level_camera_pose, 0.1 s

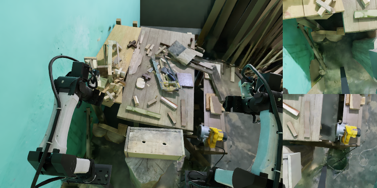R 418 628 369, 5 88 47, 100 0 -10, 92. L -224 672 440, 4 91 41, 95 8 -29, 92. Camera 1076, 1 83 56, 100 -1 0
R604657342505588547600500490092 L444668360504591541595508471092

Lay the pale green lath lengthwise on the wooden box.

L449673363502593537590515459092
